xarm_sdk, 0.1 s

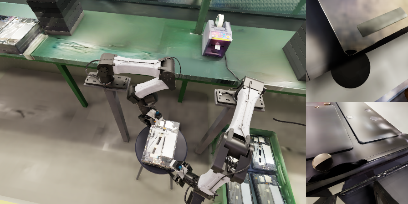R -275 -63 -284, 43 77 -48, 89 -45 8, 57. L -52 74 -280, -41 -50 -77, -83 54 9, 45. Camera -482 10 603, 55 9 -83, 17 -99 1
right.set_servo_cartesian([-274.9, -62.8, -283.5, 171.0, -61.1, 71.2])
right.set_gripper_position(515)
left.set_servo_cartesian([-52.0, 73.7, -279.6, 173.4, -39.4, -118.9])
left.set_gripper_position(402)

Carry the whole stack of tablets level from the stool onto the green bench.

right.set_servo_cartesian([-262.8, -63.1, -284.4, 165.2, -60.7, 75.7])
right.set_gripper_position(510)
left.set_servo_cartesian([-57.1, 65.7, -275.8, 172.5, -41.5, -118.9])
left.set_gripper_position(362)
